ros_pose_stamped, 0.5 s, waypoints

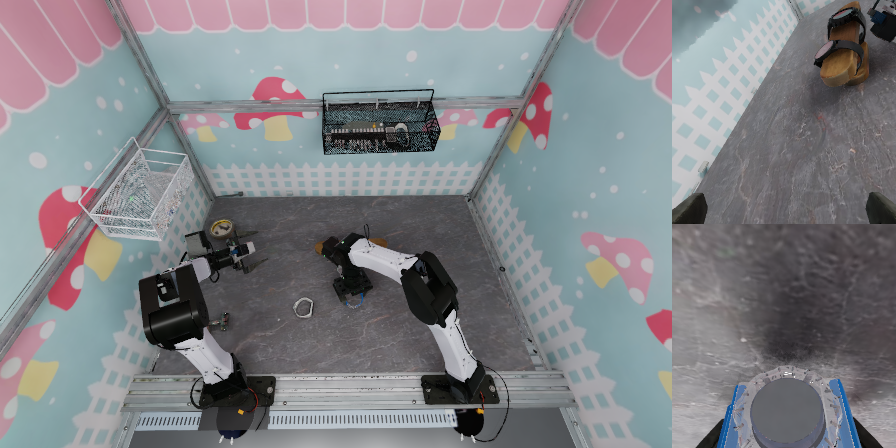R 261 -23 23, -18 -7 -98, 38 -92 0, 65. L 394 286 130, 52 -82 -23, -77 -34 -54, 92. Camera -112 34 888, 62 0 -78, -1 -100 0
right_pose: {position: {x: 0.2609, y: -0.0229, z: 0.0234}, orientation: {x: 0.976, y: 0.193, z: -0.096, w: 0.017}}
right_gripper: {position: 0.0649}
left_pose: {position: {x: 0.3943, y: 0.2864, z: 0.1300}, orientation: {x: 0.547, y: -0.561, z: 0.608, w: 0.129}}
left_gripper: {position: 0.0923}

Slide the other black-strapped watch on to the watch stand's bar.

right_pose: {position: {x: 0.2888, y: -0.1271, z: 0.0603}, orientation: {x: 0.923, y: 0.347, z: 0.090, w: -0.138}}
right_gripper: {position: 0.0528}
left_pose: {position: {x: 0.3426, y: 0.1860, z: 0.0858}, orientation: {x: 0.708, y: -0.601, z: 0.316, w: 0.191}}
left_gripper: {position: 0.0936}
